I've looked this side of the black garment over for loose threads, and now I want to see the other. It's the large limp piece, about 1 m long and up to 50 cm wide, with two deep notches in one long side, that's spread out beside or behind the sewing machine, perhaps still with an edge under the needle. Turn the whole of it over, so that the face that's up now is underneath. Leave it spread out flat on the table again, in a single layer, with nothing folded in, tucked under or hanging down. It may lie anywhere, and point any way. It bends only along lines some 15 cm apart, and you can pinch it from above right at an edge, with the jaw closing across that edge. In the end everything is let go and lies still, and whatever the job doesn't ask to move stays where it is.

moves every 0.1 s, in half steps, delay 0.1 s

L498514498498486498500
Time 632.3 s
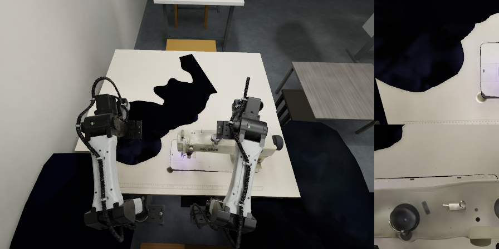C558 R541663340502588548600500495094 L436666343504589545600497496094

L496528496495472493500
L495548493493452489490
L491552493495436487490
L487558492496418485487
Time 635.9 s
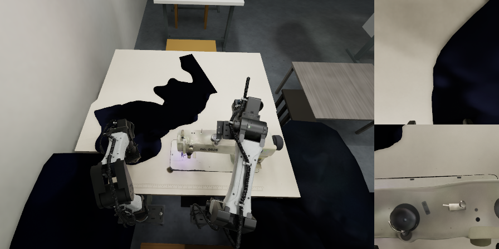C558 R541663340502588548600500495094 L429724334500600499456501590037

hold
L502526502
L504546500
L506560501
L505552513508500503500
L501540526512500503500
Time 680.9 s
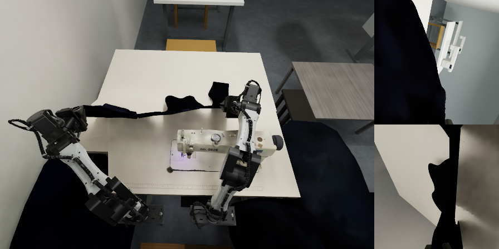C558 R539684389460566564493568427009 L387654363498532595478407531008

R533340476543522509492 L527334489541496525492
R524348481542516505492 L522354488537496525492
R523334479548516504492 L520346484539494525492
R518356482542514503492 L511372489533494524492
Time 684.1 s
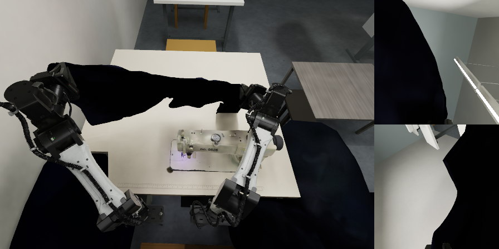C558 R552639381476525594461586467009 L402595359488494599485401492008

R513352455542518485492 L498420482522486519492
R513358455540518485492 L498428484522488519492
R518342450546520483492 L500416482522486519492
R516352454542520485492 L498424484522488519492
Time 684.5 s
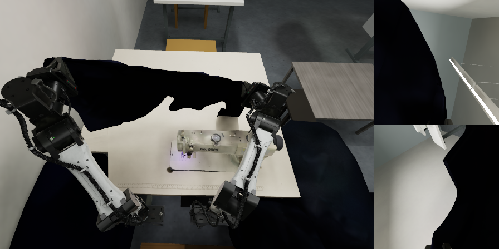C558 R553635380478521595460587471009 L403590358487491599486402489008

R514358453540518485492 L498428484520488520492
R509368455538516482492 L492448483518488518492
R509378457536516484492 L492452485516488516492
R507382457534516484492 L491454487516488516492
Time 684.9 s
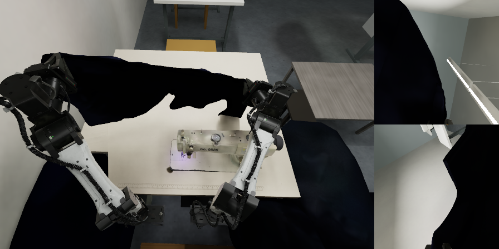C558 R554632380479518596459588475009 L404586358486489598486402487008

R507384457534516484492 L492452485516488518492
R507392461530514483492 L491454487516490518492
R504416470524508487492 L495460489514492516492
R498452486515504492492 L497466492512496516492
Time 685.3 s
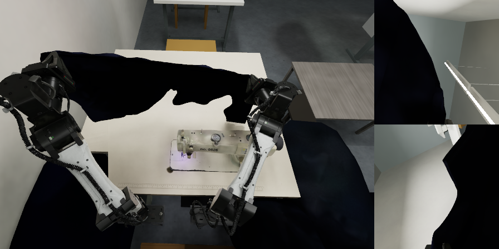C558 R555620376486509599463592487009 L403584357483487598488402484008

R496490500 L501474494511498513492
R495512507 L504480496507500511492
R495518507496496502492 L502488498503502506492
R495518507 L502494498
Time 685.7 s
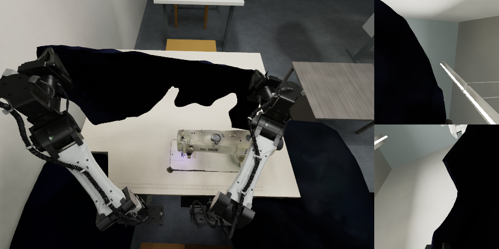C558 R555615374488503599465593493009 L403581356482482597493402480008

R495518507
R497518508
R499518506
R499516506 L504500498
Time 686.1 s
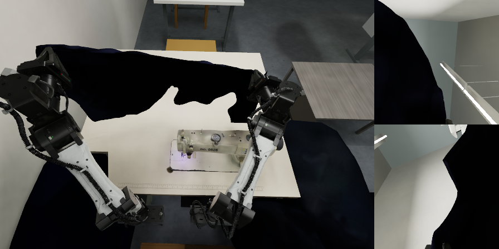C558 R555615374488503599465593493009 L402581356481481596494402480008

R499512506 L504500500
R500508504 L504500500
R502508504 L506500501
R502508502 L504502500
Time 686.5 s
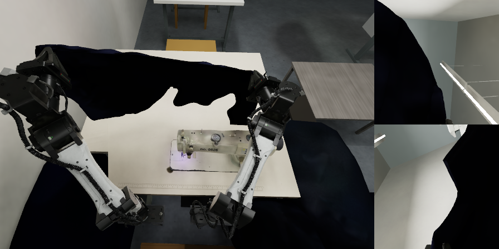C558 R555616374487503599464593492009 L402580356482481596495402480008

R502506504 L504502500
R502506504 L504502500
R500504504 L504502500
R502504502
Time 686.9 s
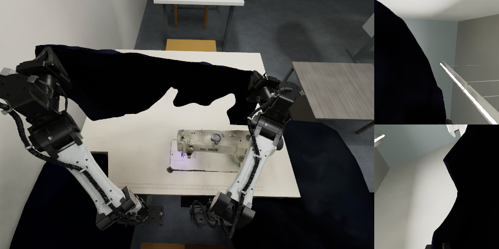C558 R555616374487504599464593492009 L402580356482481596495402480008

hold
hold
hold
hold
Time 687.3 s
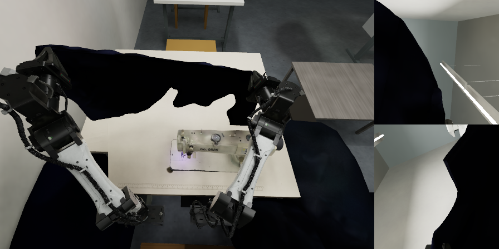C558 R555616374487504599465593491009 L402580356482481596495402480008

hold
hold
hold
hold
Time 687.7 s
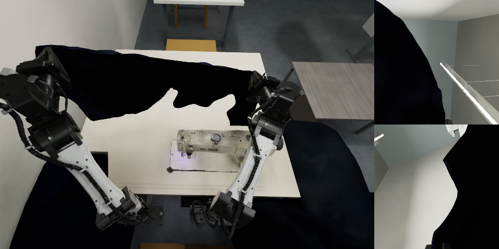C558 R555617375487504599465593491009 L402580356482481596495402480008

hold
hold
hold
hold
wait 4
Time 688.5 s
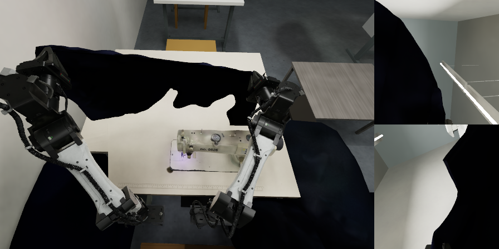C558 R555617375487505599465593491009 L402580356482481596495402480008

hold
hold
hold
hold
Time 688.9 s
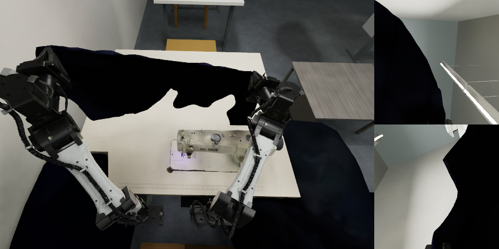C558 R555617375487505599465593491009 L402581356482481596495402480008

hold
hold
hold
hold
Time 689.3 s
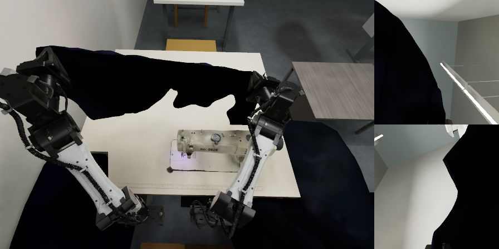C558 R555617375487505599465593491009 L402581356482481596495402480008

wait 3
R501500492500498500492 L503502490498504502492
R500502482500494500492 L503506478494508503492
R502506470500490500492 L504510464487516505492
R501510460500486498492 L506512450483520504492
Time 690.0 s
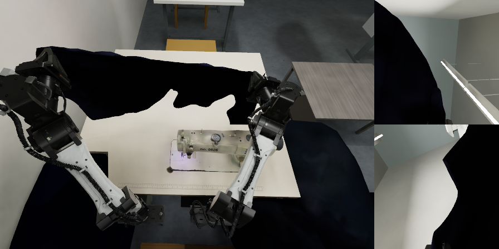C558 R555617374486505599465593491009 L402581355485482597495402481008

R500514452500484498492 L511514443479522504492
R500518450500486498492 L513516445479522504492
R501516460500490498492 L510522465480518500492
R500516468500490498492 L505532478478518495492
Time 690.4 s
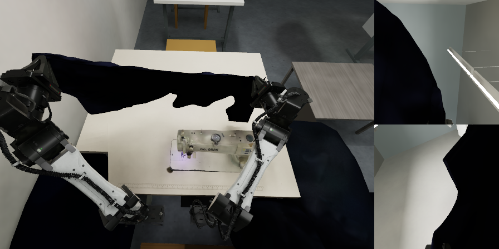C558 R556617368479504598466593489009 L403579346494486599499401486008

R497514471500492498492 L497538488479516493492
R495512471502492496492 L487540488479514491492
R493508471502492496492 L483540492481512490492
R493506473502492498492 L478540495482508486492
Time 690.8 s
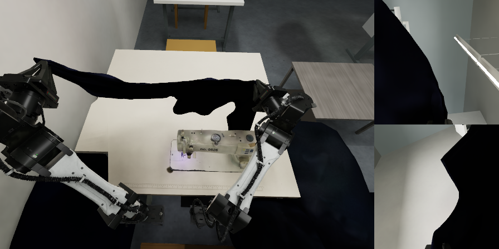C558 R556619366476505597467593487009 L407579341503491600503400491008

R495506475502492498492 L474540495482506486492
R495510475502492500492 L472538495482504486492
R493510475500492500492 L470538494482502486492
R494508479 L470540500484500482492
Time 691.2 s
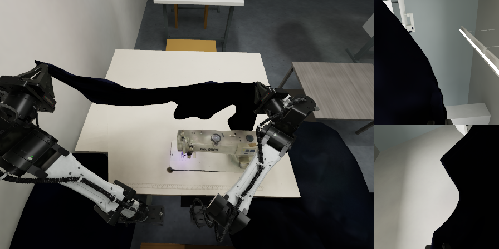C558 R557619364473504596468594487009 L408579339509494599505400494008

R494506483 L467542506486498480492
R494506485 L465542508486496478492
R494506485 L465540510488496480492
R494506485 L467536508488494480492
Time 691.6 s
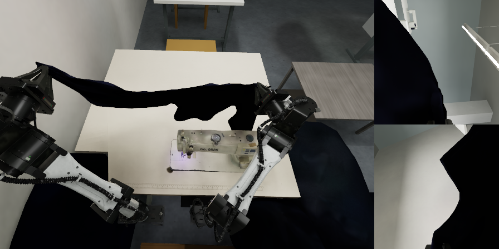C558 R557619363472504596469594487009 L408580338511496599506400496008

R493506487 L467534508488494480492
R493506493 L469532508490494481492
R494504497 L475526507492496485492
R498504500 L483518504495496489492
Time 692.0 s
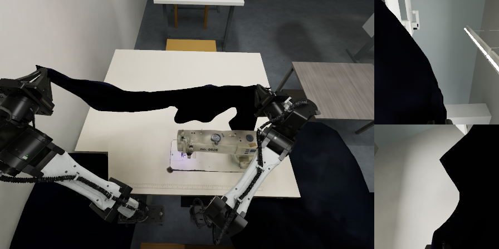C558 R556620361472504596470595487009 L405583338510499600501400499008

R500504502 L490512503497496494492
R500504502 L492508503499498494492
L494504501
R502504502
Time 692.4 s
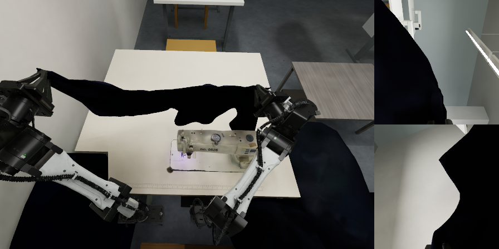C558 R556620361471504596471595487009 L404585339509500600497400501008

R502504502 L504492496
R504506502497502506492 L504490496
R504506502497502506492 L504490496
R504504502 L504490496
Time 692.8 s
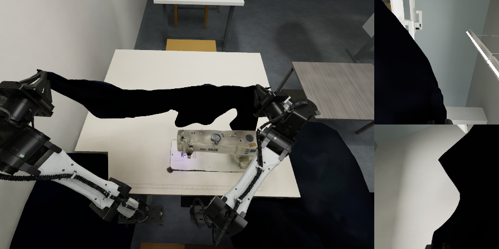C558 R555620361471504596471595487009 L403586339509501600496400501008

R502502500 L504492496
L504492496
L502494498
hold
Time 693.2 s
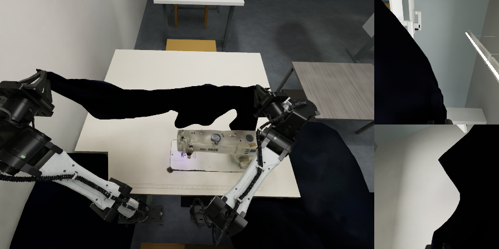C558 R556620361471504596470595487009 L404585339508500600496400501008

hold
hold
hold
hold
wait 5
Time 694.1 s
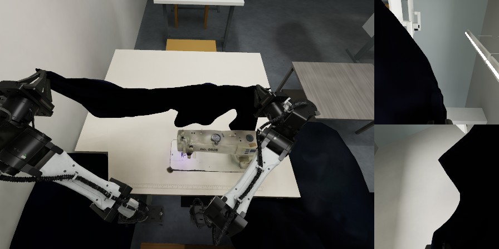C558 R556620361471504596469594487009 L404585339508500600497400500008

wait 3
R498502500500504500492 L498504500504492500492
R496504498500506500492 L496508498510486497492
R495504495500510500492 L495508493517476496492
R491504495500512502492 L495494491525470497492
R490502497500508502492 L496480496522476503492
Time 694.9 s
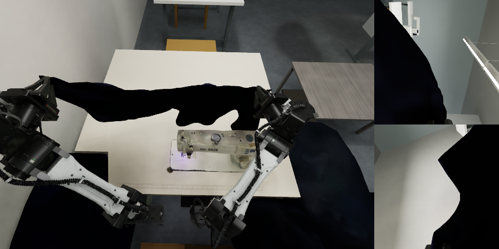C558 R557621360477504597469594489009 L403590338502498600492400498008

R488500497500508502492 L492476497526474503492
R486498496502508500492 L490478497526470501492
R488498497502506498492 L493482495522474501492
R489494495502506498492 L493474491522474505492
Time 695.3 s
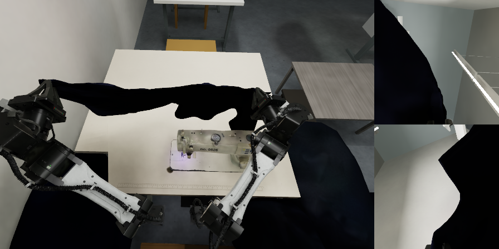C558 R556623360483505598467594489009 L402592338491491599489401490008

R487488494 L495470489521476507492
R489488495 L495476491517480506492
R491488495 L497472492513486508492
R490490497 L499470492511490509492
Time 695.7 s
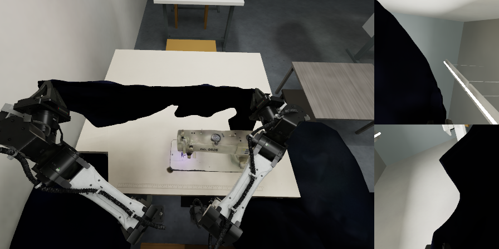C558 R556623360485505599466593490009 L402592338483485597488402483008

R490490499 L501474494509492509492
R490490499503500492492 L503476494507492509492
R494490497503500492492 L505478495507494509492
R496490498503502492492 L505482495505496509492
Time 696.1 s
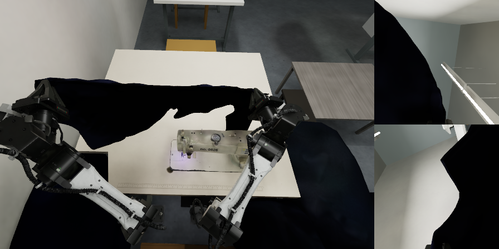C558 R554623360484505599465593490009 L401591338480483597489402481008

R498492498503500492492 L507484495505498507492
R498492498503500494492 L507488495503498506492
R500494498503500494492 L504492496
R498494500503500494492 L504496498
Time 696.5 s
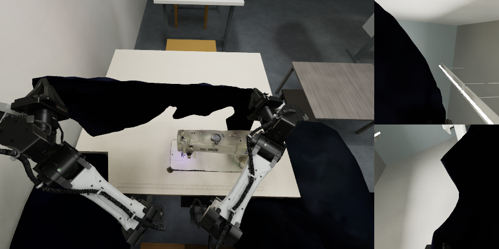C558 R554623359484505599465593490009 L401589337479481596492403479008

R498494500503500494492 L502498498
R500494500 L504498498
R502494500
R502494500
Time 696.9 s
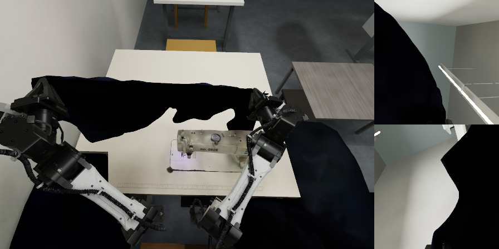C558 R554622359484505599465593490009 L401589337479481596492403478008

R502494500
R500494500
R500494500
R500494500
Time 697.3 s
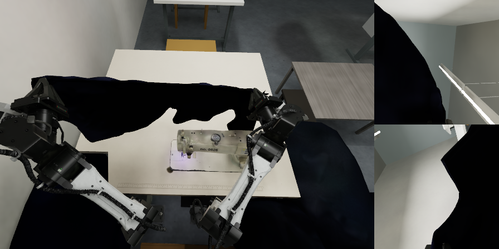C558 R554622359484505599466593490009 L401589337479480596493403479008

R502494500
R502494500
R502494500
R500496500
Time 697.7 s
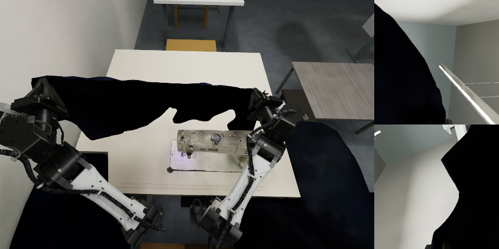C558 R554622359484505599466594490009 L401589337479480596493403479008

hold
hold
hold
hold
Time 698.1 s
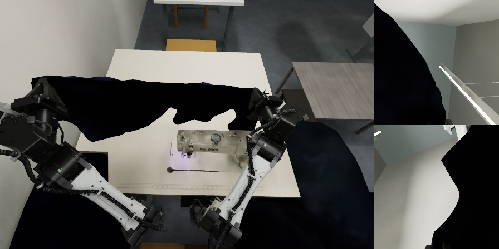C558 R554622359485505599466594490009 L401589337479480596493403479008

hold
hold
hold
hold
R502502551500490498492 L511510505500492498492
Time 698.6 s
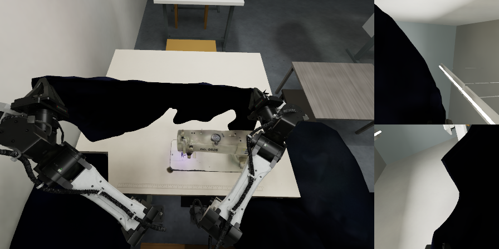C558 R554622359485505599467594490009 L401589337479480596493403479008

R504506601500482498492 L521518511500484496492
R509542632498478498492 L526548515498478498492
R506584636496476502492 L526576517494476497492
R500602589496480498492 L511610509491478493492
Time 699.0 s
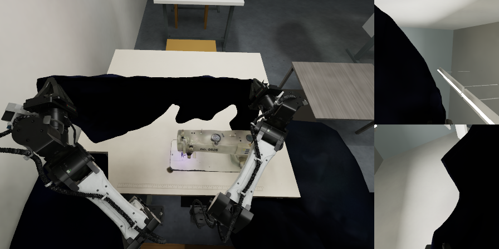C558 R556624373479505598468594488009 L406592339474479594495403477008

R498606550496484496492 L500620504491482493492
R494596519497486492492 L491620495495488489492
R493578505497488488492 L489612493499492490492
R493558505499494488492 L480588532503502490492
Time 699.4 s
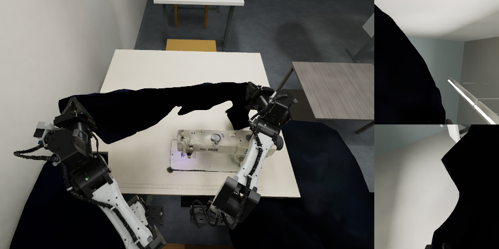C558 R558639381476508597472595485009 L408617339466488593491402484008

R493548505497502490492 L473568575505510491492
R493540507497508490492 L470562599507516489492
R497532506497512488492 L469574605506516487492
R498528500498510484492 L477596572504512482492
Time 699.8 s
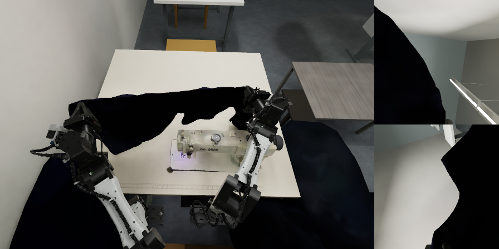C558 R557644383478511597478596484009 L405627348470490595486402485008

R501524492498508484492 L487604539504508480492
R499520492498504486492 L496592518502504482492
R496518496495500487492 L499570510502502484492
R496524548495500493492 L503538559503502490492
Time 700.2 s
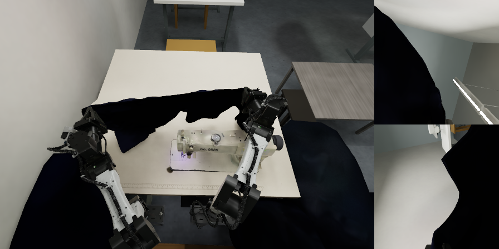C558 R557647384482513598487598484009 L403645355472494596476404487008

R498534598494500499492 L503526609503500494492
R506564640492502501492 L502548653498500496492
R506596654490500503492 L499560663496500498492
R503626613487500505492 L500576623498498502492
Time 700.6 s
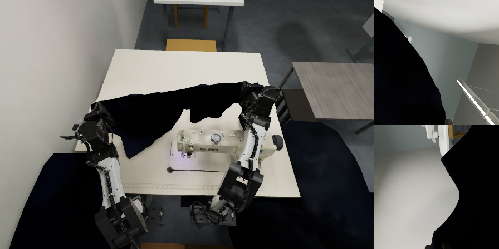C558 R559655401485517597490598481009 L404658375475501597471404493008

R501632575487500505492 L500584589500498504492
R505654543483502508492 L503596561498500504492
R508690533475502509492 L506622551492500501492
R508712535469504510492 L504644549484500498492
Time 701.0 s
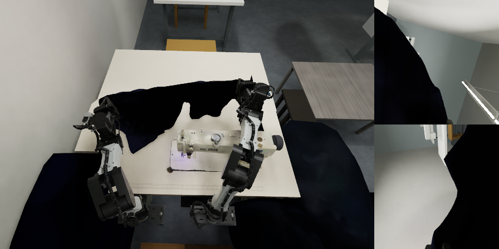C558 R559662410485514598493599485009 L404667386475498597475404492008

R506722537462504512492 L502652549481500494492
R501676524469502510492 L498612532485498492492
R497606510481500506492 L502560516493498495492
R498548498492500503492 L502518504
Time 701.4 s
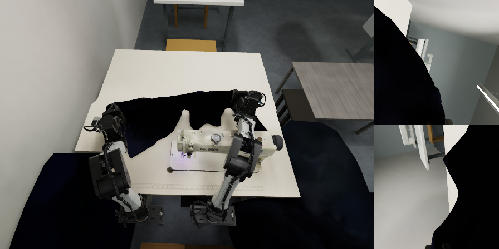C558 R560687416485526595489595472009 L404686392476507597474403501008

R498534496494500503492 L504510504
R496538496494500503492 L504514502
R496538496494500503492 L504516502
R498538496494500503492 L502516502
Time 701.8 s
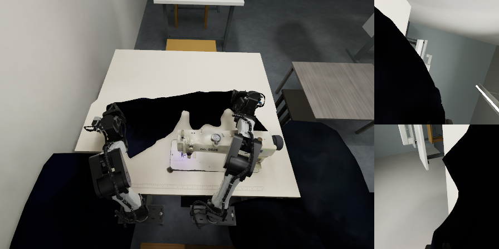C558 R560687416485526595490596473009 L404686392475506597474403500008

R500534496492500503492 L502516502
R498532496492500503492 L502514502
R498530498492500503492 L504510502
R498528498492500503492 L502510500
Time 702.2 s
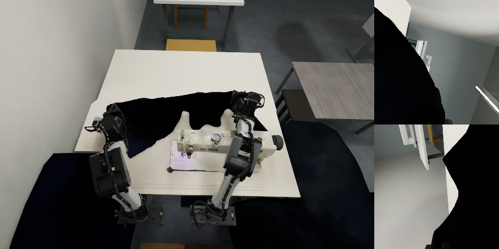C558 R560688416485525596490596473009 L404687392474506596474403499008

R500528498492500503492 L502508500
R500526498492500503492 L504506500
R498524498492500503492 L502504500
R498522498494500503492 L502504500
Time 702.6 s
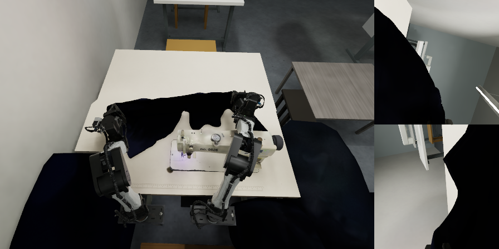C558 R560689416485526596490596473009 L404687392474507596474403500008

R498520498494500503492 L502502500
R498520496494500503492 L502502500
R498518496494500503492 L504502500
R498516496494500503492
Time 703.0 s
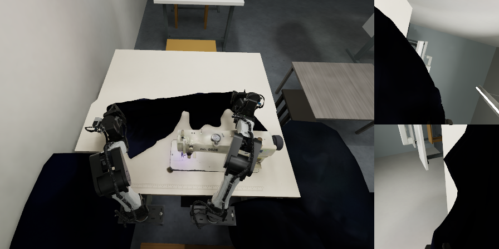C558 R560689416485526596490596473009 L404687392474507596474403500008

R498516496494500503492
R498516496494500503492
R498516496494500503492
R498514498494500503492
R498514498494500503492
R498512498
